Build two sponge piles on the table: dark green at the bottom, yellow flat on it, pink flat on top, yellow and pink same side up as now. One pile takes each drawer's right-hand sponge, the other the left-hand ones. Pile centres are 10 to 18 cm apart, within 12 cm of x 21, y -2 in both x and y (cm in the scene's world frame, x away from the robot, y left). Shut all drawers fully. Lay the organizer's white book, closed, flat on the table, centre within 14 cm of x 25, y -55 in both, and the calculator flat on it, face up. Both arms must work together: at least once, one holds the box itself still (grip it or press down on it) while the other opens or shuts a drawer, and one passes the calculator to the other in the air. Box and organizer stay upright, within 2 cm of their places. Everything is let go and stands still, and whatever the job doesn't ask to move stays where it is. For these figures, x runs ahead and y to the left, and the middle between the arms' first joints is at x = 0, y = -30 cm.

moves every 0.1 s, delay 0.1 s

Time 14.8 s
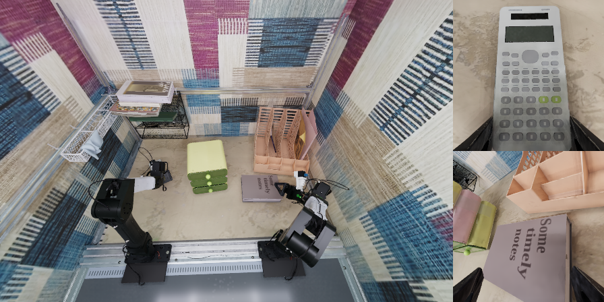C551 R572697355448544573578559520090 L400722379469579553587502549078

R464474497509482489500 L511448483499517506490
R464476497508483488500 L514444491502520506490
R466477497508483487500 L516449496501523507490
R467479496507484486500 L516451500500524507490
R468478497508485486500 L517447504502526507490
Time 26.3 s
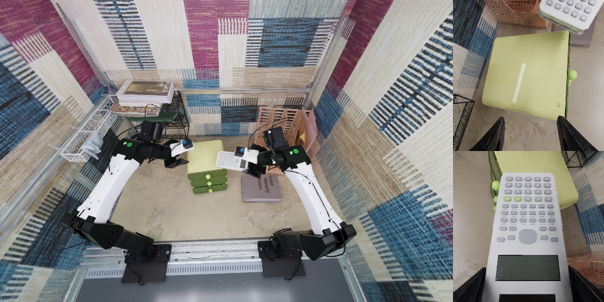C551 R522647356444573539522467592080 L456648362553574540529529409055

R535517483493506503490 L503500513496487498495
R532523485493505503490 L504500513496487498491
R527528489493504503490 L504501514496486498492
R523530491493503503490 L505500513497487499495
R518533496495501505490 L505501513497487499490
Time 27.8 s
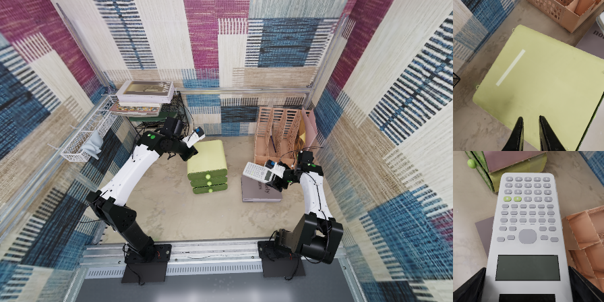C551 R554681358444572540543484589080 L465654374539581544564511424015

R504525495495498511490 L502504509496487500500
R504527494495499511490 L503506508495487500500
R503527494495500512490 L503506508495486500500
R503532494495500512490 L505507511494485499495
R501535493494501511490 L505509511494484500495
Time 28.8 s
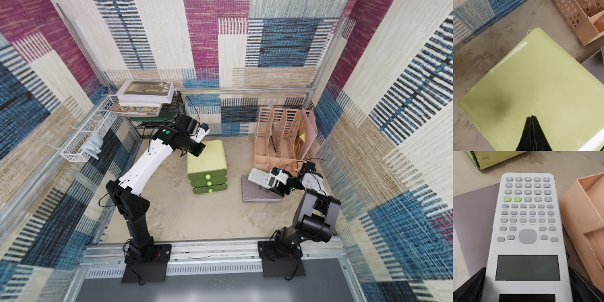C551 R563701361440569539546490588080 L471658381531584544582500442000

R490514489495500508490 L500505505497492501500
R490513489495500508490 L501504504498492501500
R489511488494500508490 L499504502498493501500
R488510486493500509490 L499503502498495502500
R488510485493500509490 L500502504499496502500
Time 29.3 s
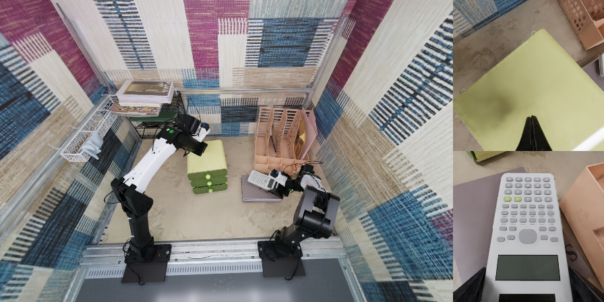C551 R563706361439569539546491588080 L473660383529585543585497448000

R487511483492500509490 L501503504499496502500
R487510483492500509490 L501505503499496502500
R487507485492500509490 L499503501499497502500
R488505486493500509490 L498502501500497502500
R488503486493500509490 L497500501500497502500
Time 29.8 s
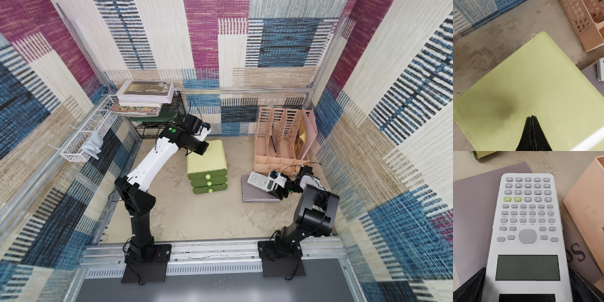C551 R563709360439569538546492588080 L474661384529586543586497449000

R488503486494500509490 L497500501500498502500
R488502486494500509490 L497500501
R488502486493500509490 L497501501
R490502487494500507490 L498502501
R493501490495500505490 L498502500
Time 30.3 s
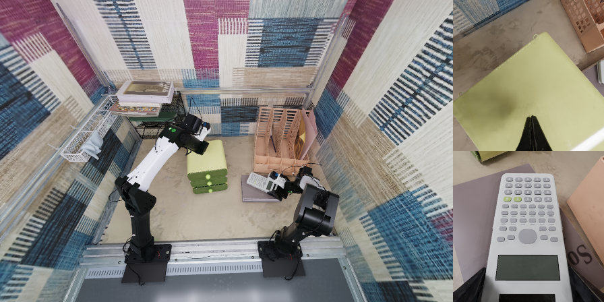C551 R561709359436568537546496588080 L473661384528586543587497450000

R495500493497500503490
R498500497
hold
hold
hold
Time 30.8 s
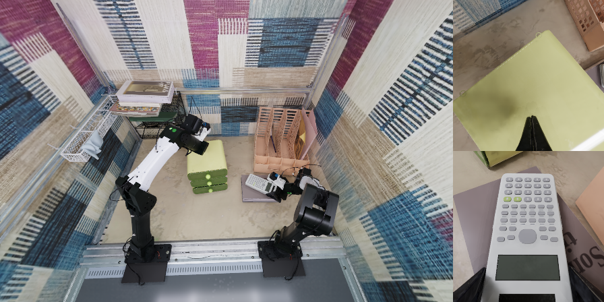C551 R559709356434567534546501589080 L473661384526586543587498451000

hold
R500500500500500500514
R500500500500500500511
R501500500500500500509
R502502500
R502502499
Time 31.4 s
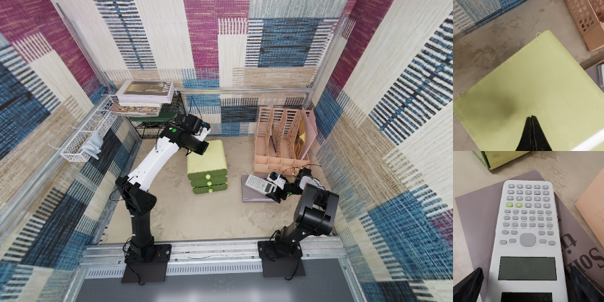C551 R559709357433565535547501588090 L473661384526586543587498451000

R501502499
R500492491496499500500
R500483483493498502500
R506469487494500501500
R513458494497502499500
R511466497
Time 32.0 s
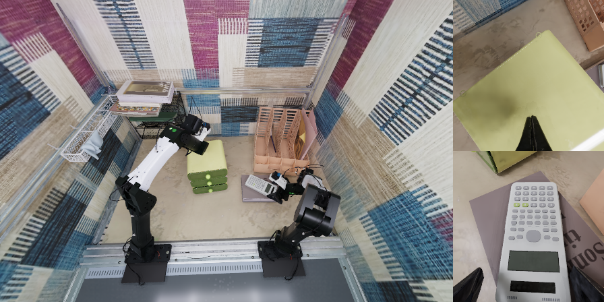C551 R560704354431565532547507588090 L473661384526586543587498451000

R501471498501505496495
R491477499502507494495
R478482499502510493488
R467491499501511494490
R463500499499512496495
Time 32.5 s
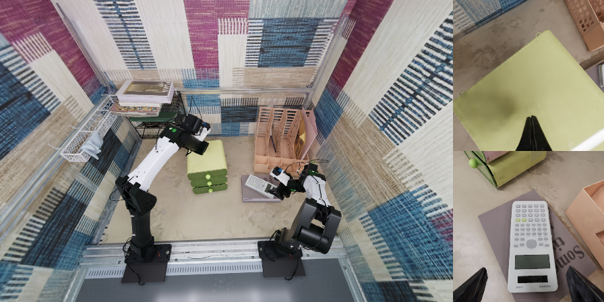C551 R557693353436567538552501585079 L473661384526586543587498451000

R475502504499513496500
R477501510501515496492
R475501512502517496492
R467501511503518497494
R480497514504517497500
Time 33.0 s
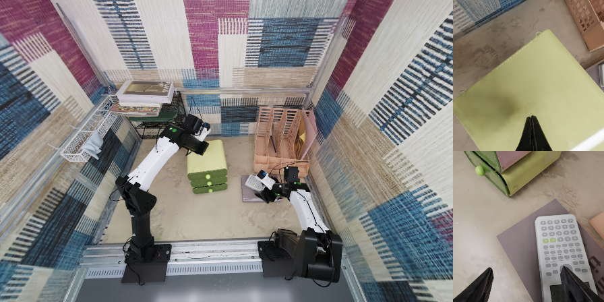C551 R540696348440570539557504582069 L473661384526586543587498451000

R482496517506520498492
R478497518508521499492
R467498514509520499495
R466495518512524502491
R467491524515530504492
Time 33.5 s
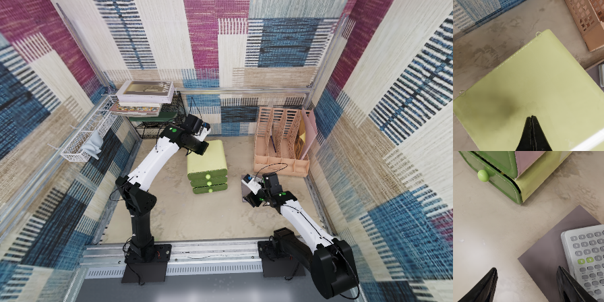C551 R526700345447573543565502576058 L473661384526586543587498451000

R476488527516530505495
R475487526517528508492
R473486524518526510493
R473486520517522510500
R469487517517521512493
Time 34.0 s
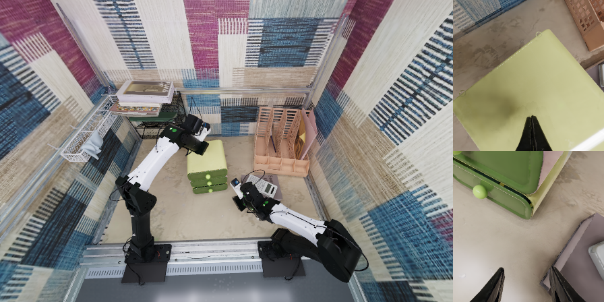C551 R513705344458570557578495563046 L473661384526586543587498451000

R467486517518521513493
R473485516517518513500
R473483517518519515500
R470480518520520518500
R466483515520519519500 L502502503502500499500
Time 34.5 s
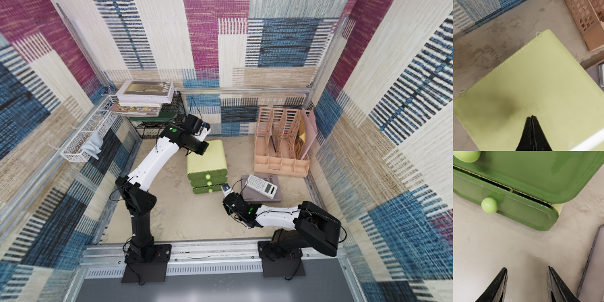C551 R501710344464563569585492552039 L473661384526586543587498451000

R464482513521518520500 L504505505503500498500
R466475516521518522500 L503508505503500498500
R466470516521517524500 L503507504503500498500
R475467516517514522500 L502501504504500498500
R480471513515512519500 L502500504503500498500
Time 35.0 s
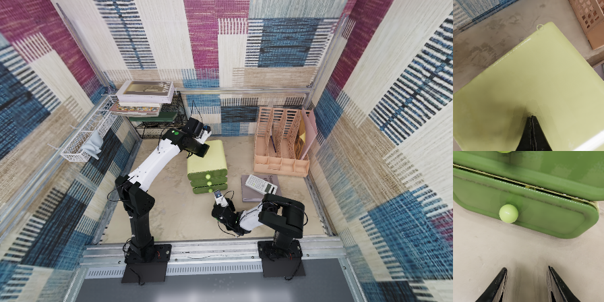C551 R491716343467550580590491542039 L473666385526586543587498451000

R483475510513511516500 L502499503503500498500
R482481507511509513500 L501503502
R487481506509508512500 L500502501
R490481506508507511500 L500504500
R491482505507506510500 L499506500499499501500
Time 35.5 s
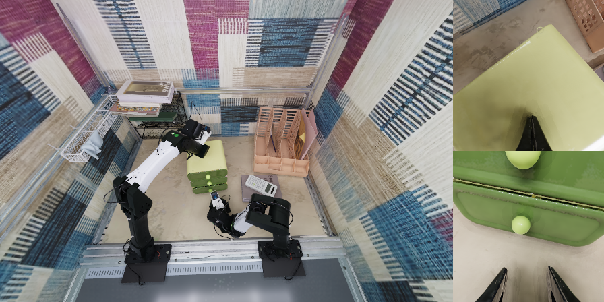C551 R486716344468542585592494538039 L474667385527585546587498451000

R490485504506505509500 L498509498
R490487503506505508500 L498511498
R490488503506505508500 L498513497497500502500
R490487503506505508500 L498514496496500502500
R492485504506505508500 L498514496496500502500
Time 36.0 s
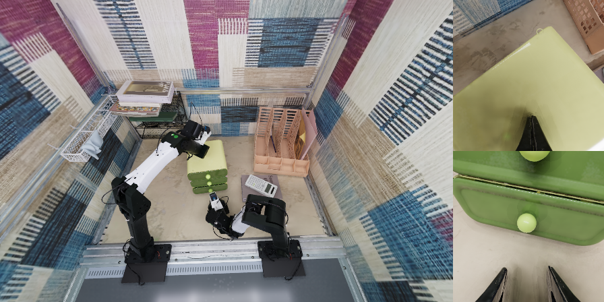C551 R484718343468541585592493538039 L474667385528584547587498451000

R493482505506505509500 L498514496496500503500
R494481506506506509500 L498514496495500503500
R495482506506506508500 L498514496495500503500
R495482506506506508500 L498514496495500503500
R495483505505505508500 L498514496495500503500
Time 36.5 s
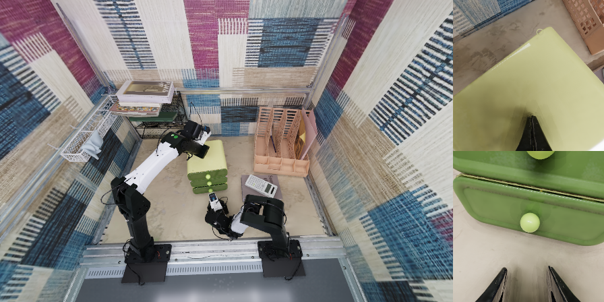C551 R483718343468541586592494538039 L474667385529583548587498451000

R496485504505505507500 L498514496495500503500
R498489503503504505500 L498513496495500503500
R500493502502502503500 L498513497496500503500
R501498501 L498512497496500502500
L499512497496500502500
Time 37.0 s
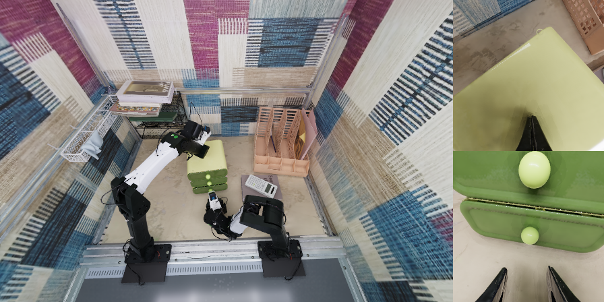C551 R482714344469535589594498534039 L474667385529583548587498451000

L499512497496500502500
R501502500 L499511497496500502500
R502502500 L499511497496500502500
R502502500 L499511497496500502500
R502502500 L499511498496500502500
R501502499 L499511497496500502500
R501502499 L499511497496500502500
R501502499 L499511498496500502500
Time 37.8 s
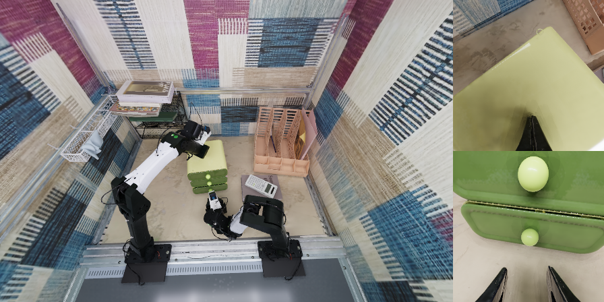C551 R482714344469534589594499533039 L474667385528583547587498451000

L498511497496500502500
L499511497496500502500
L499511497496500502500
L499511497496500502500
R494499506500498499500 L499511497496500502500
R488498512500497499500 L499511497496500502500
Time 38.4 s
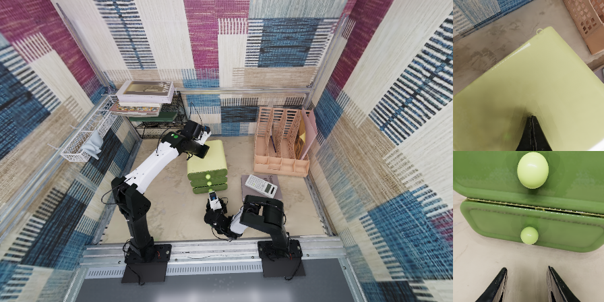C551 R482714344469535588594498534039 L474667385528583547587498451000

R488498511500497500500 L499511497497500502500
R488497514 L499511497497500502500
R491498514 L499511497496500502500
R492498513 L498511498496500502500
R491497513 L499511497497500502500
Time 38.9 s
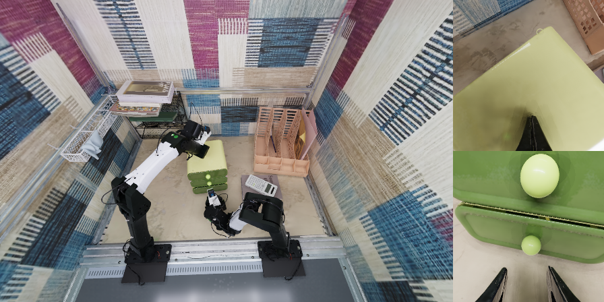C551 R481714349468536587593497536039 L474667385528583547587498451000

R491496511 L499511497497500502500
R491496512 L499511497497500502500
R492495510501500503500 L498511497497500502500
R493496510501501503500 L499511497497500502500
R494496510501501503500 L499512497496500502500
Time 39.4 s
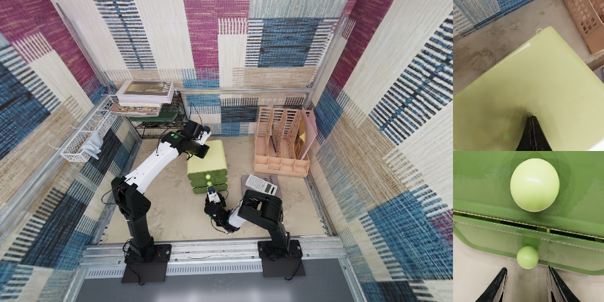C551 R480715352467537587593496536039 L474667385528583547587498451000

R495496512501502503500 L499511497497500502500
R495497510501502502500 L498511498497500502500
R494496507 L498511498497500502500
R494497504 L499511497496500502500
R496498503 L499511497497500502500
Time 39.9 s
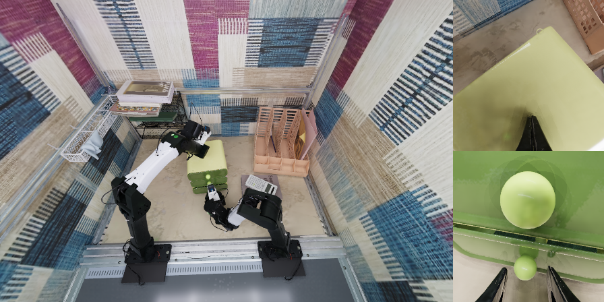C551 R480714354469536588594497535039 L474667385528583547587498451000

R496498503 L499511497497500502500
R496498503 L499511497496500502500
R496498503 L498511497497500502500
R498499502 L498511497497500502500
L499511497497500502500
L499511497496500502500
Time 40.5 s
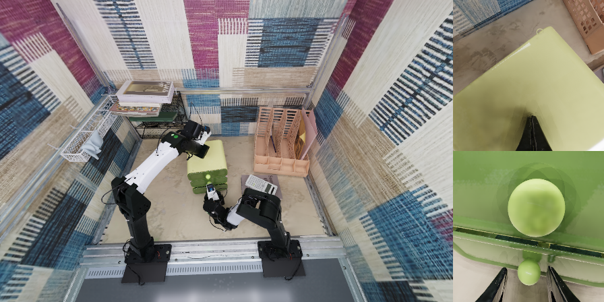C551 R479714355468536588594498535039 L474667385528583547587498451000

L499511497496500502500
L499511498497500502500
R500499501501500501495 L499511497497500502507
R500499501501500501495 L499511497497500502500
R500499500500500501494 L498511497497500502500
R500499500500500500494 L499511497496500502500
R501499500500500500494 L499511498496500502500
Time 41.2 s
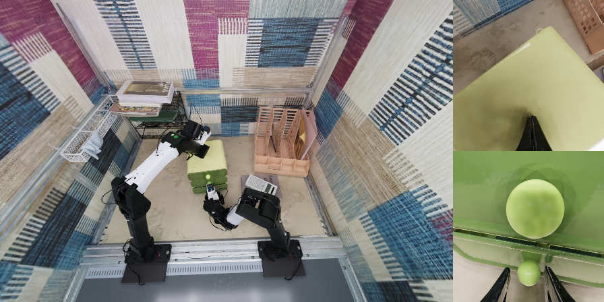C551 R479714355468535588594498535032 L474667385528583547587498451000

R501499500500500500494 L499511497497500502500
R501499499500500500494 L498511497497500502500
R500499499500500500494 L499511497497500502500
R500499499500500500494 L499511497497500502500
R500499499500500500494 L499511497497500502500
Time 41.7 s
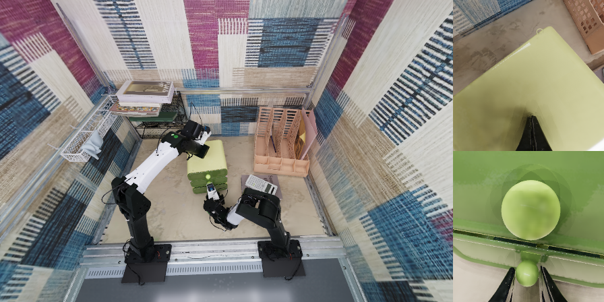C551 R479714356469535588594498534023 L474667385528584547587498451000

R500499499500500500495 L498511497497500502500
R500500499500500500495 L499511497497500502500
R506500491500503500507 L499511497497500502500
R513500483500506501500 L499511497497500502500
R517501470501506500500 L499511497497500502500
R520501461501507500500 L499511497497500502500
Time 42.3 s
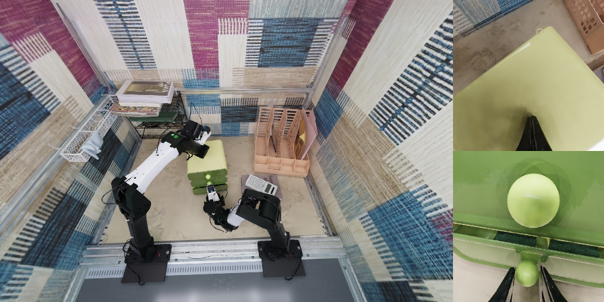C551 R479714352469535588594498534023 L474667385528584547587498451000

R518501471501507500500 L499511497497500502500
R519501471500507499500 L498511498497500502500
R519501468500506498500 L499511497497500502500
R519502476501506498500 L499511497497500502500
R519502475501506498500 L499511497497500502500
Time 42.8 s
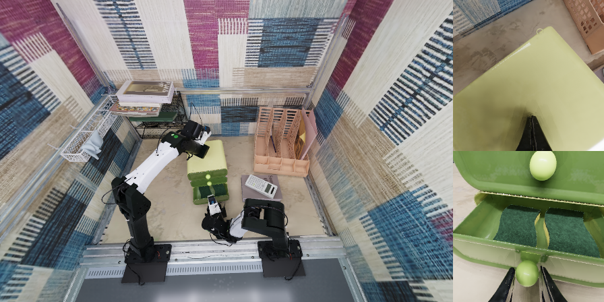C551 R482714338469535588594498534023 L474667385528584547587498451000

R518501474502505498500 L498511497497500502500
R518501470502505498500 L498511497497500502500
R518501469502504498500 L498511497497500502500
R517500472502504498500 L499511497497500502500
R515500475501503498500 L498511497497500502500
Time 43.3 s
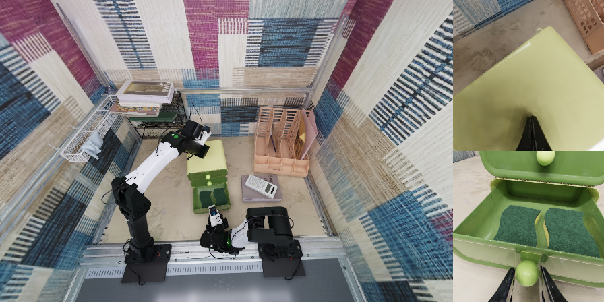C551 R484714325469535588594498534023 L474667385528584547587498451000

R513499478501503498500 L498511497496500502500
R511499481501503498500 L498511497496500502500
R506498482501502499500 L498511498497500502500
R501497483501500500500 L498511498497500502500
R501497489 L498511497497500502500
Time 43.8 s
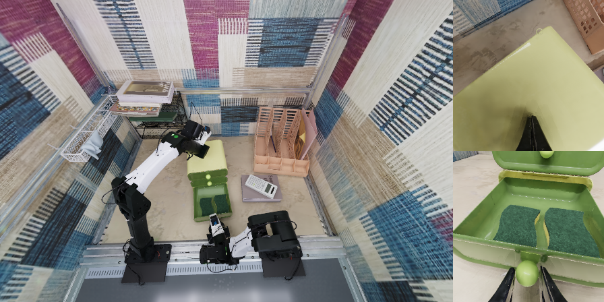C551 R485714316469535588594498534023 L474667385528584547587498451000

R500497494 L498511497496500502500
R500497497502500500523 L498511498496500502500
R499497498502501500523 L498511498497500502500
R500497498502501500514 L498511498497500502500
R500497499 L498511497497500502500
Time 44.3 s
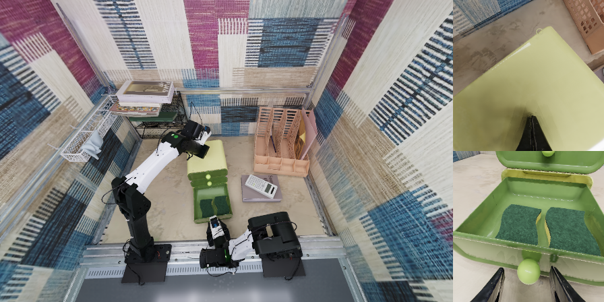C551 R485714314468535588594499534045 L474667385528584547587498451000

R502499500 L498511497497500502500
R503500501 L498511497497500502500
R502501501 L495503491494502504500
L492495485491503507500
R510498494501502498500 L496484486495509508514
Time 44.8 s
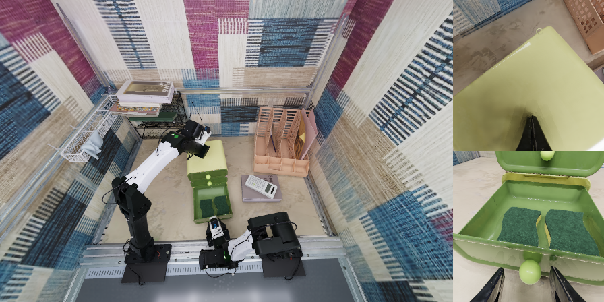C551 R485713314469534589594499534046 L474667385527585546587498451000

R520495488501503497500 L500474487500515508507
R517493482500503498500 L504470487505519506505
R513493480 L509466489510521504500
R507496482500502500500 L510469485512523504509
R505500483 L511470483513525503507
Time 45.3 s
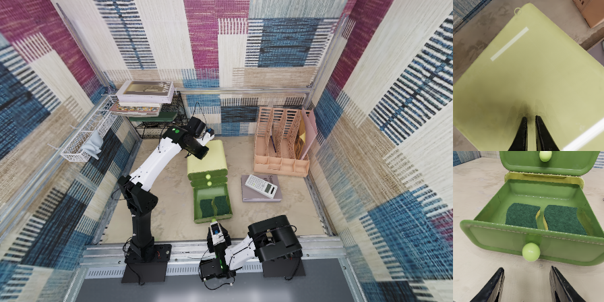C551 R486711306469534589594500533046 L473665379523591536577506437011

R506503486501502497500 L510469479515526502509
R503502487 L508467476516527501506
R501502488501501498500 L508465475517527499509
R500502489500499498500 L510466477517527498506
R503502494 L511468479516527498509
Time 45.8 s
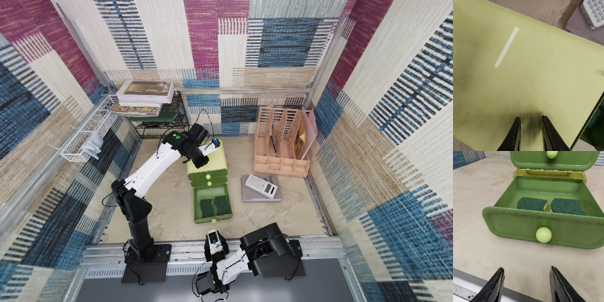C551 R484711299469534589594501533046 L475666367523593530553515416025

R504502498 L512469480516527498506
R504502501 L513471482514528499509
R504502501501501497500 L513473482513527499506
R504502501501501497500 L512475482511527500509
R504502501501501497500 L510478480509527501506
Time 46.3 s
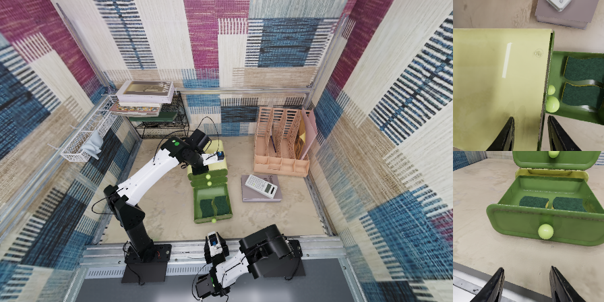C551 R484711297468533589594501534046 L477666357525593527522522405038

R504501502 L509479479508527502508
R503501501 L509480480507527502506
L509481481506526502509
L510483482506526501506
L510488484505526501508
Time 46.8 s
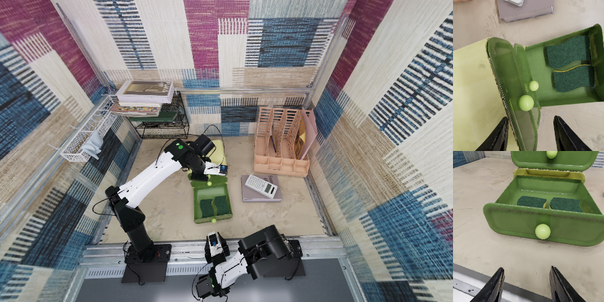C551 R485711298469533589594499533046 L478667347521596519488522403051

L510493485504527502506
L509499487503527503508
L508503489503527503506
L507507490503527503509
L505510491502527503506
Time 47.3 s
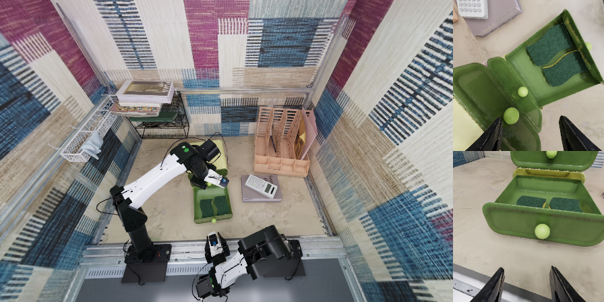C551 R485711298469533589594498533046 L479671341516598512457518412063

L503514491502527503508
L502516493502527503506
L501518493502527502508
L503517495504527500505
L503519496505527499500
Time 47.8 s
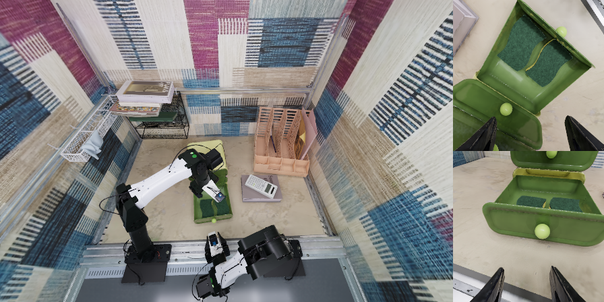C551 R485711298469533589594498533046 L476682335505600502430505429076

L502518496506528499500
L503515499508528497500
L504511501509527495500
L505507503510525494500
L507503505510523493500
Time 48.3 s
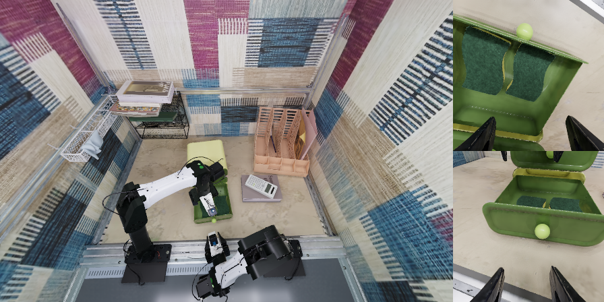C551 R485711298469533589594498533046 L471696330495600497411494455077

L509496507510517492500
L509494507509513492500
L508493506508510492500
L507493504507509493500
L507491505506507493500
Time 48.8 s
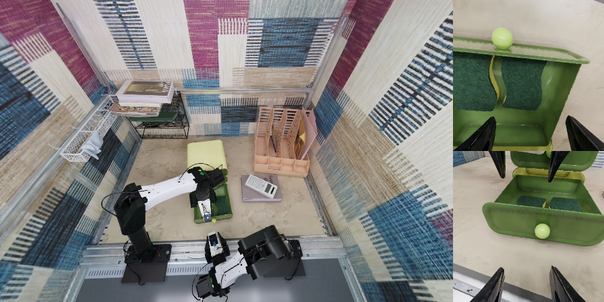C551 R485712298469533589594498533046 L470702329493600500404493472077

L507489505506506492500
L506489504505504493500
L505490502505504493500
L506490502505503493500
L506489503505503493500
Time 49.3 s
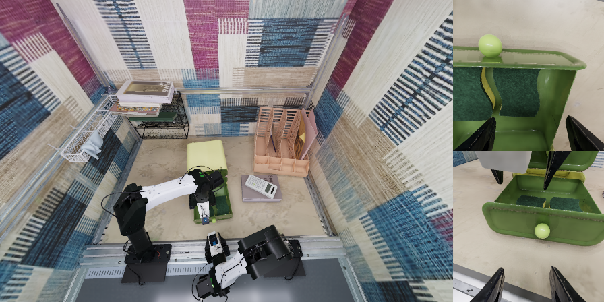C551 R485712298470533589594498533046 L468705327491600499403492477077

L508486505505502493500
L509485507506502492500
L509485507506502492500
L509485507506501492500
L509484506506501492500
L508486505505501493500
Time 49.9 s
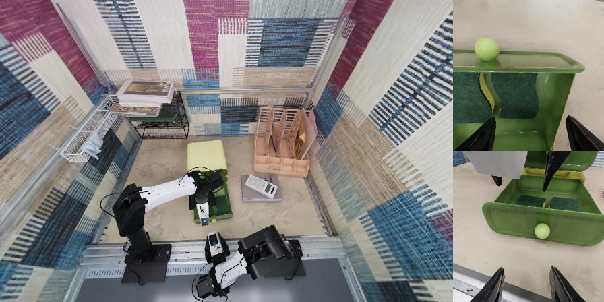C551 R485712298470533589594498533046 L469705327493600501403493478077

L505492504503501496500
L503498502
L502501501
hold
hold
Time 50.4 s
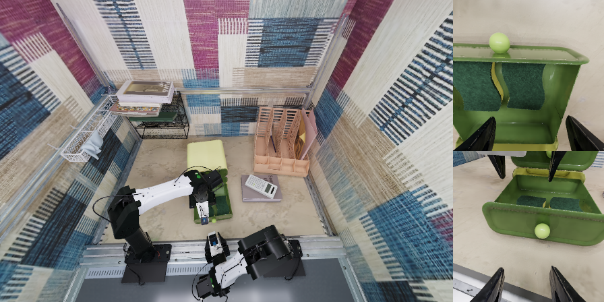C551 R485712298470533589594498533046 L470702328498600505402499479077

hold
L505505500498500499500
L510509500497500497500
L512518500497500497500
L512526500496500497500
L507530498496500499500
L503531497496500500500
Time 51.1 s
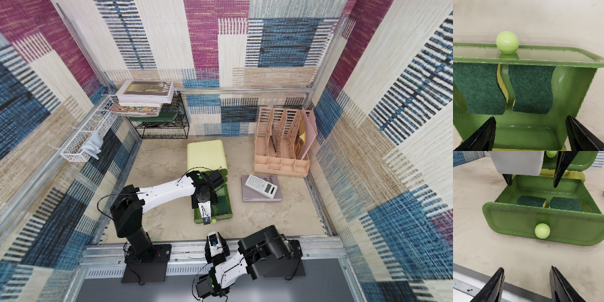C551 R485712298469533589594498533046 L473706329500600504402501479077

L501525497497500500500
L500520497497500500500
L501516497
L501516497
L500519497497499500500
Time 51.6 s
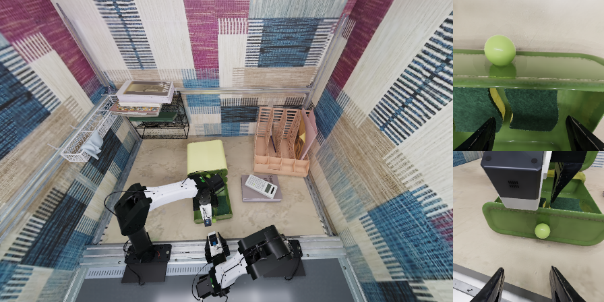C551 R485712298469533589594498533046 L473712329500600504402500480077

L499521496497499500500
L498521496497499500500
L499519496497499500500
L498516496496499501500
L497514495496499501500
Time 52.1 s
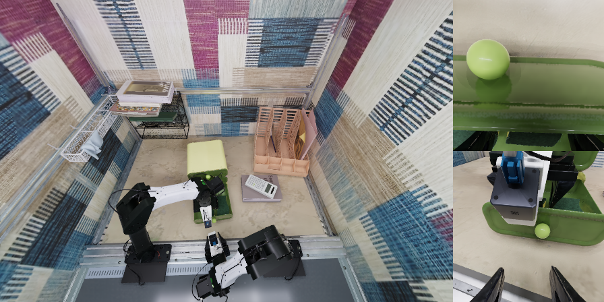C551 R485712298469533589594498533046 L473717329500600504402500479077

L497512495496499501500
L497510494496499501500
L497508495496499501495
L497508495496499501495
L497508495496499501493
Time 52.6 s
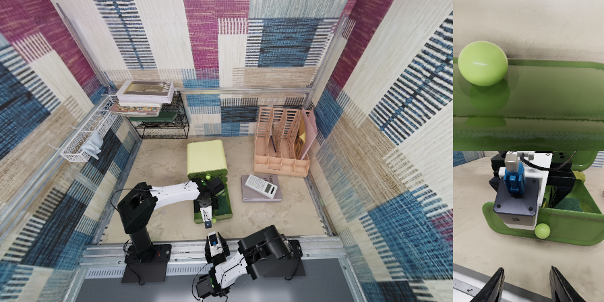C551 R485712298469533589594498533046 L473719329499600504402500479074

L497508495496499501493
L497507496497500501493
L499504497498500501493
L500501498499500500493
L500500499499500500493
